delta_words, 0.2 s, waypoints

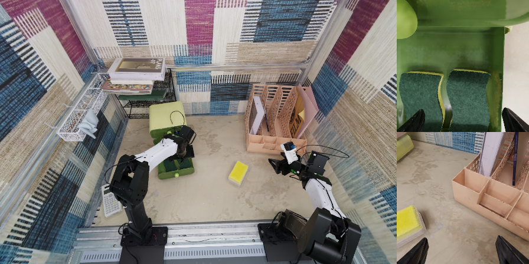R 377 732 437, -40 48 78, 89 1 45, 80. L -108 790 489, -7 94 35, 98 -1 21, 87. Camera 880, -1 77 64, 100 2 0

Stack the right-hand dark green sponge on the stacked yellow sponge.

R right 0 tipaway 0 open 1 L right 4 down 20 near 1 tipnear 1 tipleft 1 close 5
